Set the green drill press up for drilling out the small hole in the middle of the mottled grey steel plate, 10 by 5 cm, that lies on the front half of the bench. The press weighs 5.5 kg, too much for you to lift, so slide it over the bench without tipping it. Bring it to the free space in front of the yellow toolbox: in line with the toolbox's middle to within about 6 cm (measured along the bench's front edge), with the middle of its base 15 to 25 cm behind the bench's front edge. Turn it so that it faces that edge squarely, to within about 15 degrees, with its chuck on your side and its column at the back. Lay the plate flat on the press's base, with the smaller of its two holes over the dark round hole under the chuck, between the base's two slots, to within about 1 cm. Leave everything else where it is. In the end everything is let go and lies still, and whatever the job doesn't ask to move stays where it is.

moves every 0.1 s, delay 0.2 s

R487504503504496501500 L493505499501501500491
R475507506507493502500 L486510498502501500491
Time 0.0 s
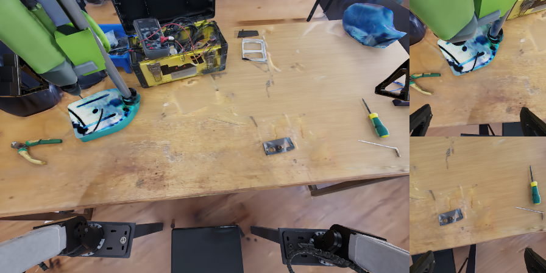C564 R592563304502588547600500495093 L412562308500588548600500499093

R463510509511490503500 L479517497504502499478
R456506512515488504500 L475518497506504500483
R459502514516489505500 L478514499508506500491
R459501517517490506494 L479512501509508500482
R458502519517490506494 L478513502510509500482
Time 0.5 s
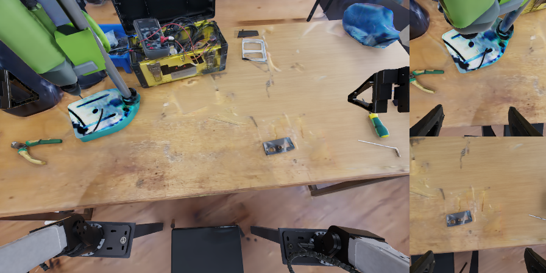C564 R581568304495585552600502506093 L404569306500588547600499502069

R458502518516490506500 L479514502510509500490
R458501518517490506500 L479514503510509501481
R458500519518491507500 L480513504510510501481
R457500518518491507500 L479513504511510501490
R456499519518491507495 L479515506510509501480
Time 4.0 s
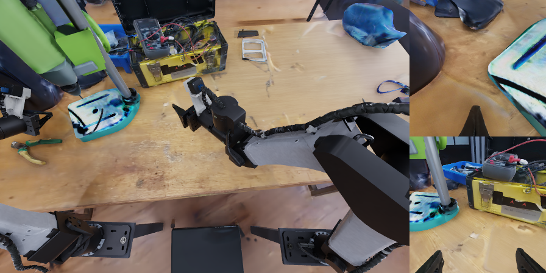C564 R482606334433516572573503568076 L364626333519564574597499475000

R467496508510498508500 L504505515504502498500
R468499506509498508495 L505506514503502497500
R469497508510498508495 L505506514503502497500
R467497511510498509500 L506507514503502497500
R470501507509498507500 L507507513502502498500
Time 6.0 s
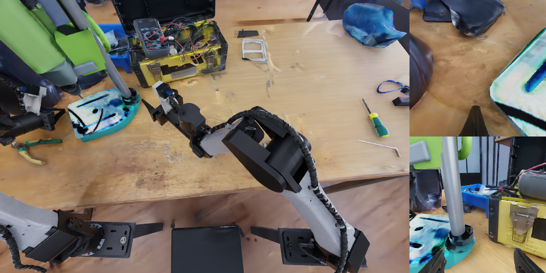C564 R455612344427490568568501573072 L367633342521561576596499473000

R497499498 L502501503
R498500499 L501500503
hold
hold
hold
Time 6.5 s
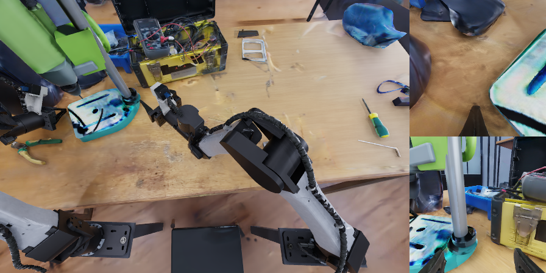C564 R454612344427489568568500573072 L367634343522561576596498473000

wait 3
L505500497
L510500495
L515501492
L520501490
L520496490
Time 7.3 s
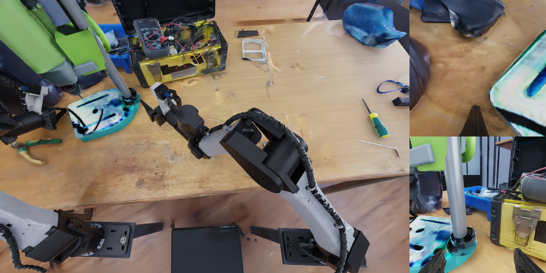C564 R454612344427488568568500573072 L368634343523561576596498473000

L520493491
L522493492
L528493495500501500500
L535494497500504498500
L542494498500506496500
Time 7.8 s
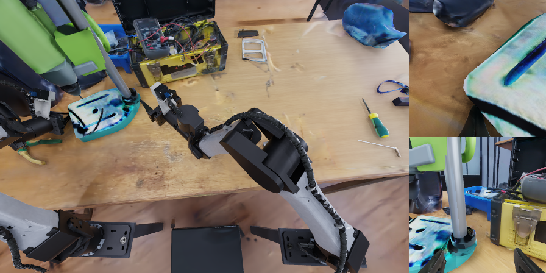C564 R454612344427488568568500573072 L373636339520561576597499475000

L550494498500509494500
L558495498500512492500
L565495499500514490500
L571496499500517488500
L578496498500519486500
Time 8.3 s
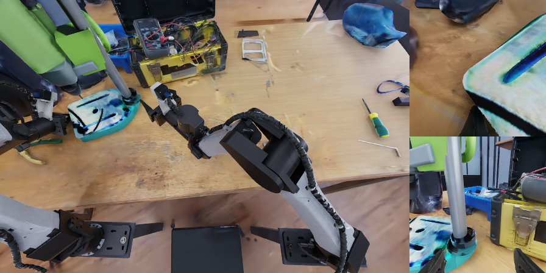C564 R454612344427488568568500573072 L373636338511563577598503483000

L577495499501521485500
L575495499501521485500
L573495499501522485500
L576496497501522484500
L574496497501522484500
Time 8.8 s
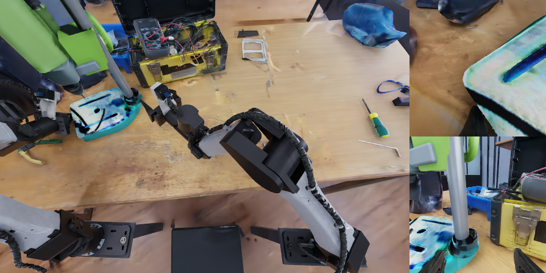C564 R454612344427488568568500573072 L375636339508564577599505486000

L574496497501522484500
L573496497501522485500
L577497496500523484500
L576497496500523484500
L574497495500523485500
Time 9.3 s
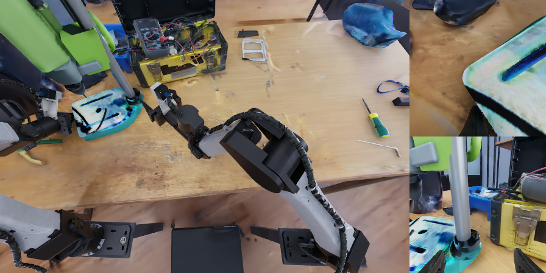C564 R454612344427488568568500573072 L377636339509563577599504485000

L572497495500522485500
L575497494500523484500
L573497494500522484500
L572497494500522484500
L574497494500523484500
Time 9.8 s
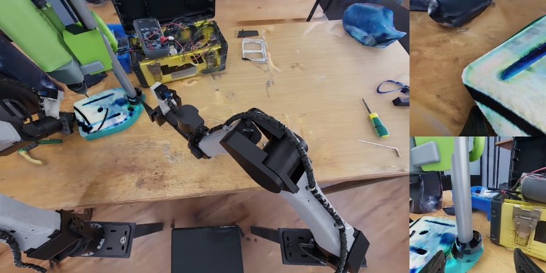C564 R454612344427488568568500573072 L378636339510563577599504484000

L573497494500522484500
L572498493500522484500
L573498493500522484500
L572498493500522484500
L575498493500523484500
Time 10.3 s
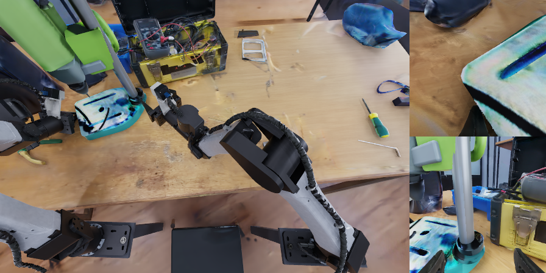C564 R454612344427488568568500573072 L379636340510563577599503484000

L575498493500523484500
L574498492499522484500
L573498492499522484500
L574498492499523484500
L573498492499523484500
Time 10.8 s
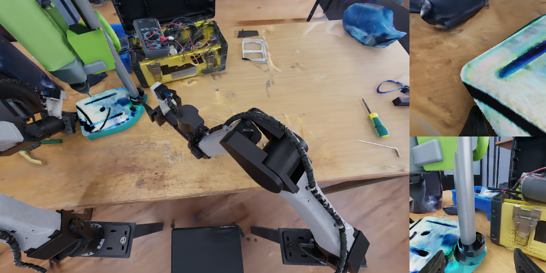C564 R454612344427488568568500573072 L380636340511563577599503483000

L572498492499522484500
L574498491499523484500
L574498491499522484500
L573498491499522484500
L572498491499522484500
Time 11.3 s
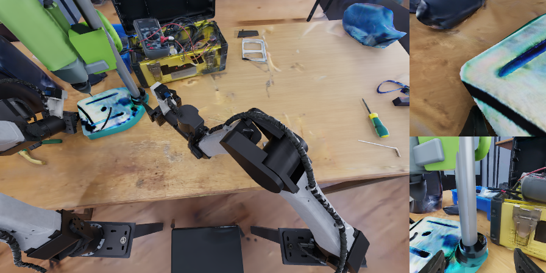C564 R454612344427488568568500573072 L382636340512563577598503483000

L571498491499522484500
L570498491500522484500
L570498491500522484500
L569498491500522485500
L569498491499522485500
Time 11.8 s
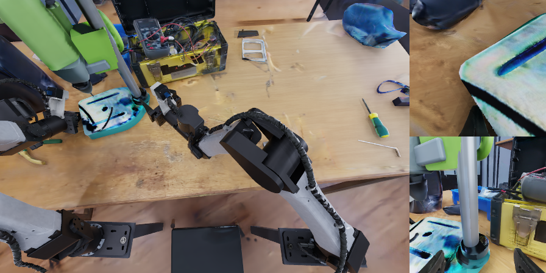C564 R454612344427488568568500573072 L383636340512563577598502482000

L500500500500500500500
hold
L504500500
L505500500
L505501500
L505500500
L505500500
L505500500
L505500500
L505501500
L505501500
L504500500
L504500500
R491500505 L497495496501506498500
R482500509500499501500 L491489492502510496500
R471502516500499500493 L491482493502517496500
R465510518498499498493 L493478494502522497500
R474516511497499497500 L494485493501517498500
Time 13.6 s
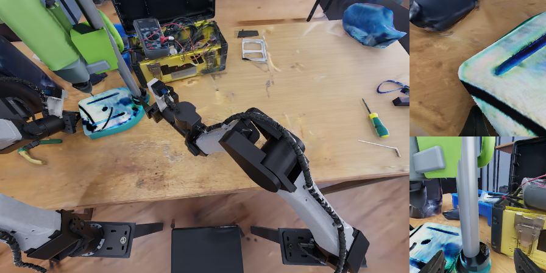C564 R451608347428485568568500573070 L383634340519563576597500476000

R477519510496499496495 L499490490498517499500
R479519511496499495495 L502496486495517499500
R483515510497500497500 L498498488495513500500
R484515509497500497495 L496495488496513501500
R486516509497500497495 L496497486496512500500
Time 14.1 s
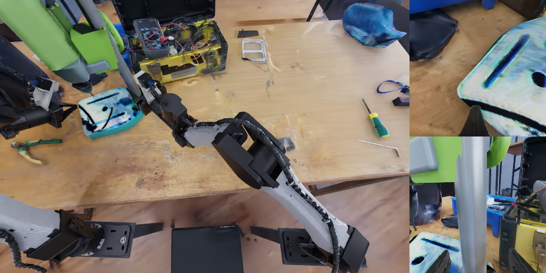C564 R441608353427484567568500574062 L383626342539560570588499452000

R485515509497499497500 L495498487496511500500
R487515507497499497500 L494499487496509500500
R489515506497500497500 L495500487496507500500
R491514505497500497500 L494500488496506500500
R491514505497500497500 L493499488497505500500
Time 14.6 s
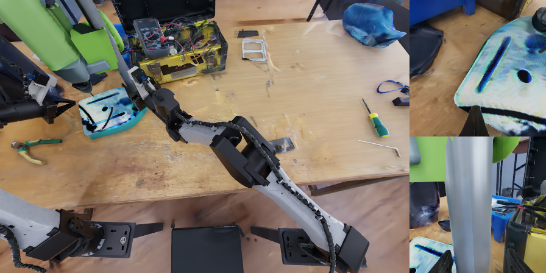C564 R436609357427485567568500574057 L385622342550561562578499438000

R491514504498500497500 L493499489497505500500
R491512504498499498500 L493499489497505500500
R493513502498499498500 L492501490497504500500
R496514501498500497500 L492503489497501500500
R498513499498500497500 L492504489497499499500
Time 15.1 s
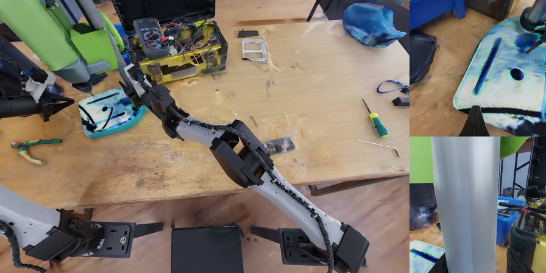C564 R433609360427485567568500574057 L385619342555561557572500430000

R498511499498500498460 L491505490497498499500
R498509499498500499460 L490504491497498500500
R499509499499500499460 L490504492498498500500
R502509502499501499470 L490503493498498500500
R502508502499501499470 L492503495
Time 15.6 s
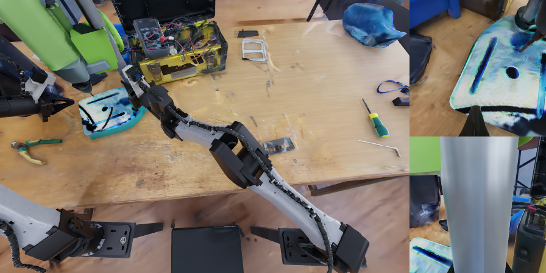C564 R431610359426487566566500575030 L386619341557561555570499429000

R502508502499501499470 L496502498
R502508502
R502508502
R501508501
R501508501
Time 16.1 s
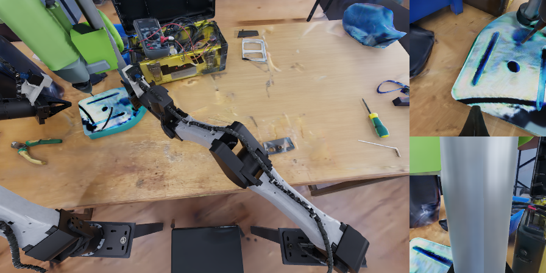C564 R431610359426487566566500575031 L383620340556562555571498430000

R501508501
R501508501
R501508501
R501508501
R501508501
R504506503
R508502504
R512501505
R516500505
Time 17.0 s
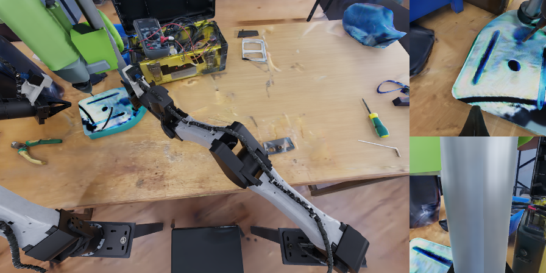C564 R431610359426486566566500575031 L383620340556562555571498430000

R522499506498498498490
R526498508498497498490
R533496509498497498490
R534496513498496499490
R537496515499496499490
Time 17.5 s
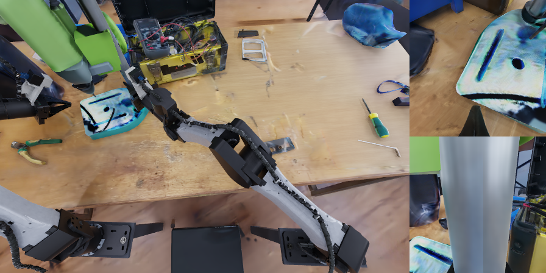C564 R434611358426487566567500575031 L383620340556562555571498430000

R540495517499497499490
R544494519498497499490
R546492521
R554489526498499499490
R558490522498498499490
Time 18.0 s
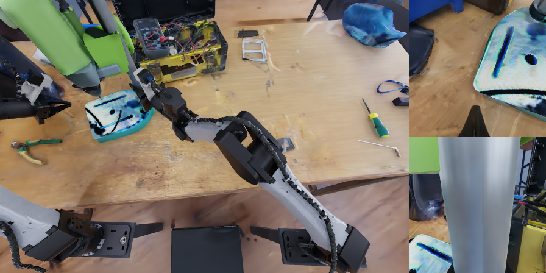C564 R439611356422487561562500579031 L383620340556562555571498430000

R557488526499498500490
R555486527
R560485526499500500490
R558483526500499501490
R554482525500500502490
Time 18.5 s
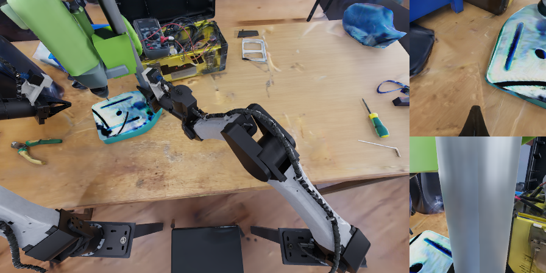C564 R446611354417490555556500583031 L383620340556562555571498430000

R553482525500501501490
R552483524500501501490
R552483523500501502490
R553481522500501502490
R558480522499500501490
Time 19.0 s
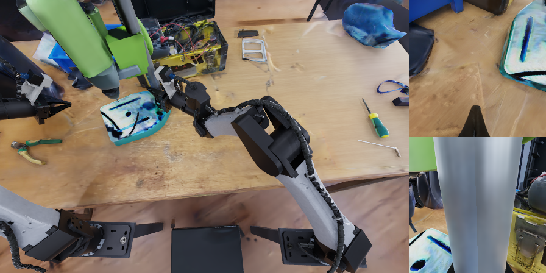C564 R453611353413491549549500587031 L383620340556562555571498430000

R558480522500499502490
R553481522500500502490
R548481522500501502490
R546479522500502502490
R545479522500502502490
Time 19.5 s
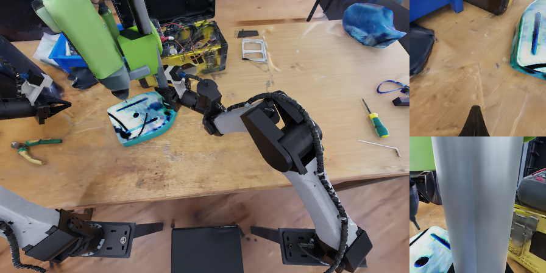C564 R460611352410492543543500590031 L383620340556562555571498430000

R546480522500503502490
R545478522500503502490
R545477522500503502490
R545475522500503502490
R543475523500504503490
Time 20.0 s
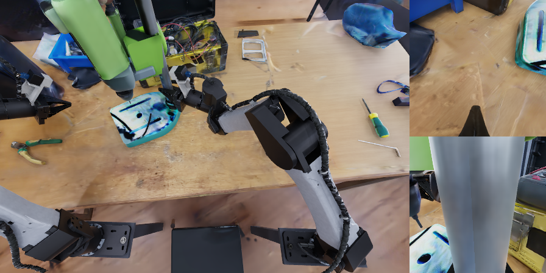C564 R463611352409493540540500592031 L383620340556562555571498430000

R541476523500505503490
R539475523500505503490
R538474523500506503490
R500500500500500500490
hold
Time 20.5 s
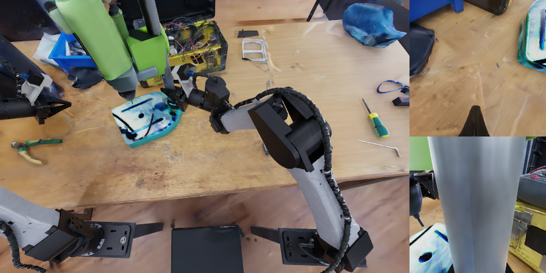C564 R464611352408494538538500592031 L383620340556562555571498430000

R502498502
R503498503
R504498502
R504498502
R504498502
R504498502
R504499502
R504499502
R504499501
R504499501
R504499501500501501515 L506502503501503499500
R503499501499500502515 L512504505501506499500
R503499501499500502527 L521507509502511497500
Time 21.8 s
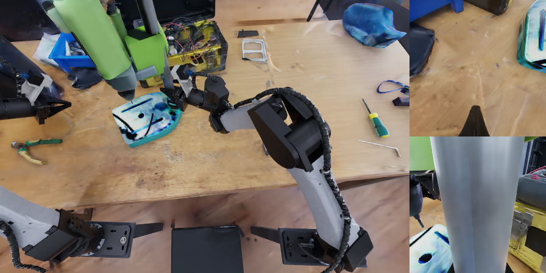C564 R464611352408494538538500593031 L383620340556562555571498430000

R499496499500499502514 L530508511502515496500
R507494491499499499510 L535508511503517495500
R517494485498498495500 L537507509503517494500
R529490481497499493506 L535505507502516493500
R535471483500499493500 L532504506502515493500
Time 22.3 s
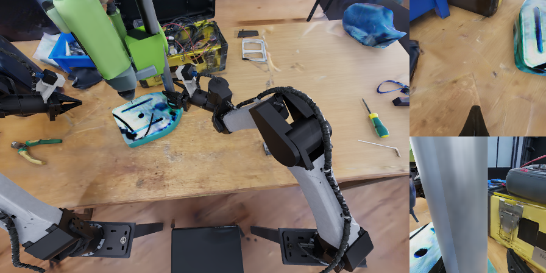C564 R468616352409497540540504591058 L390625345564561547561499420000

R529459486504499495500 L526502504502513494500
R527457485504500495500 L525502502501512494500
R527465483501501493500 L525502501501511494500
R532471481498503491500 L526502502501511494500
R535470483497505491507 L528503501500510494500
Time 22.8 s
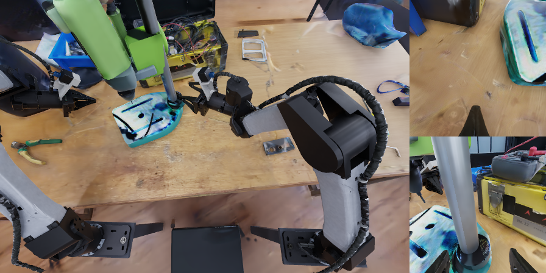C564 R483613347411508545545506589063 L399628349573557537546499411000

R536468485497506491507 L527503500500510494500
R536470485497507490500 L527503500499509494500
R524479488498505492500 L519501498499506495500
R525483487497505492500 L517500497499504495500
R528485486495506491500 L516500496498503496500
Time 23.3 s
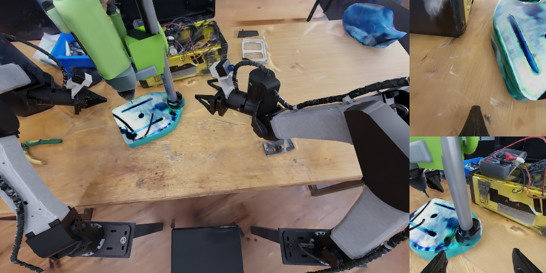C564 R498604342417520552554506584069 L407630351579554529534500406000

R536482483494507490500 L517501497498503496500
R526479488497505493500 L516501496498503496500
R526479487497505493507 L516503496498503496500
R529486484494505492507 L516504496498502496500
R537486480492507490500 L517505496498502496500
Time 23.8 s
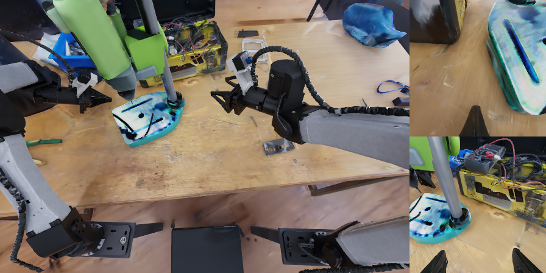C564 R511598339425529559563505577070 L411631352580553526531501405000

R528484484495505493500 L515505496498501496500
R527484483495504493500 L516505496498501496500
R529489481493505492500 L516505496498500496500
R537487480492506491500 L517504495497500496500
R527485483495504494500 L514501496498500497500
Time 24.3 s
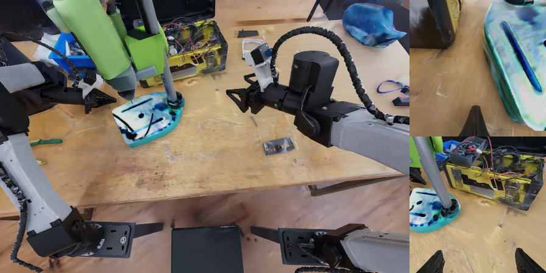C564 R523594336434540564571505570075 L415632352581553525528501404000

R526483482496504494500 L513498497499500497500
R528483482495504494500 L512497498499499497500
R535478481494506493500 L514496497499499497500
R526476486497504495500 L512494498
R525476484497504495500 L509493498
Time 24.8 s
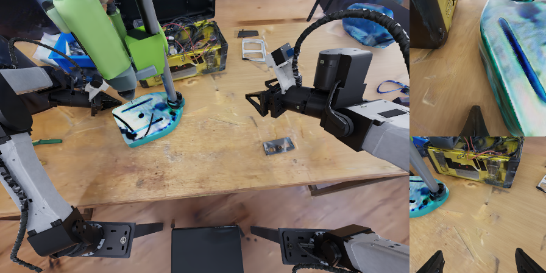C564 R537593331446552566579506561075 L418636351582552524528499404000

R528481481495504495500 L506493497
R536479479494506495500 L505493496
R526478484497503496500 L505493496
R523478482497503496500 L504493496
R526481480495503496500 L502493499
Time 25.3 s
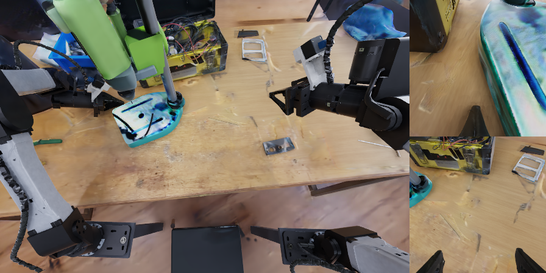C564 R552588327458560568587505550075 L420636351583550524529498404000

R533480478494505496500 L500493500
R525480482497503497500 L499495500
R522480480496502497500 L499498499
R525482479495503496500
R532479478494505496500 L499501498
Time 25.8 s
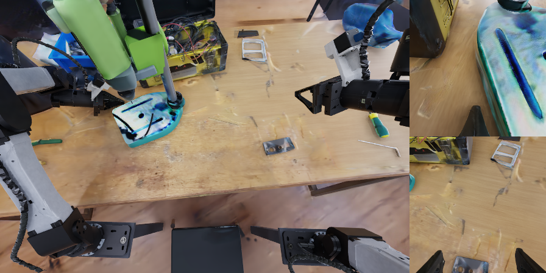C564 R565585323468566567592505539075 L421634351583550524529499404000

R522481481496503497500 L499501499
R521483479496502497500
R521485479495502497500
R525483480495503497500
R521483482496502497500
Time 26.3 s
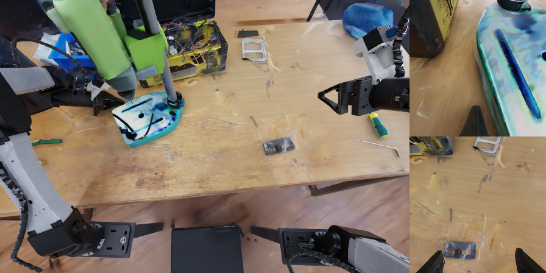C564 R578582319477573565596504529075 L421634351583550524528498404000

R508489486497499498500
R505492486496498499500
R504491488497498499500
R507488489498499499500
R504488490499499499500
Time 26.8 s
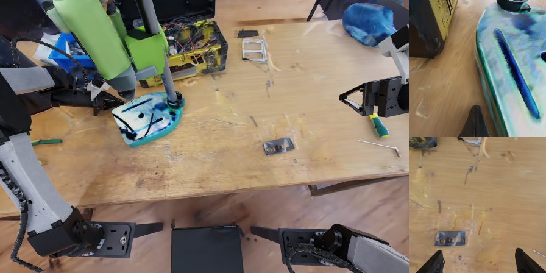C564 R588579315484577562597502522075 L421634351583550524528498404000

R502488491
R501489492499498499500
R502489492
R501489492499498499500
R500489492
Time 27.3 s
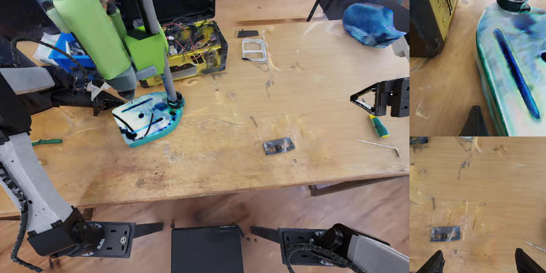C564 R592578313487579560598501519075 L421634351583550524528498404000

R496489494
R494490495501497500500
R493490495501497500500
R493490496501497500500
R493490496501497501500 L501502499
